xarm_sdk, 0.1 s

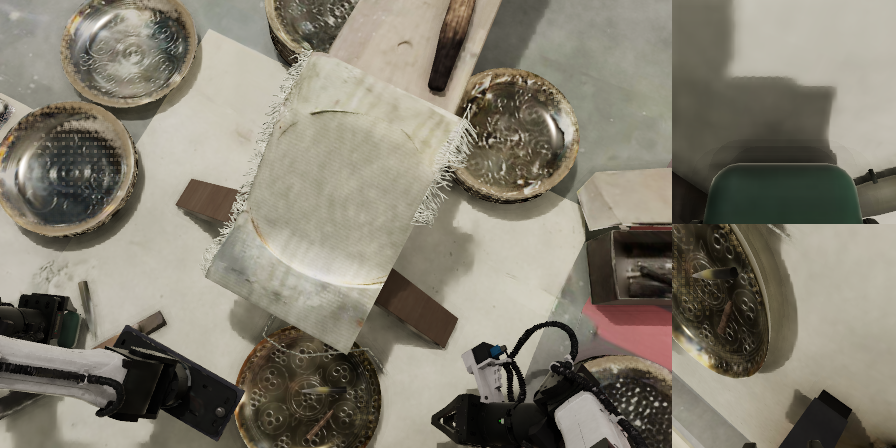R 141 -193 135, -34 51 -79, 17 -79 -59, 22. L -34 436 42, 7 -13 -99, 93 37 1, 65. Camera 155 2 1039, 20 10 -98, 47 -88 0
right.set_servo_cartesian([140.9, -192.9, 134.6, -143.5, 10.4, 19.7])
right.set_gripper_position(197)
left.set_servo_cartesian([-34.0, 436.0, 42.5, 179.3, 8.5, 111.8])
left.set_gripper_position(583)

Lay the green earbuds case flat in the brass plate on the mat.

right.set_servo_cartesian([140.8, -192.9, 134.7, -143.4, 10.4, 19.8])
right.set_gripper_position(203)
left.set_servo_cartesian([-41.1, 463.9, 49.8, 179.9, -5.6, 112.0])
left.set_gripper_position(214)
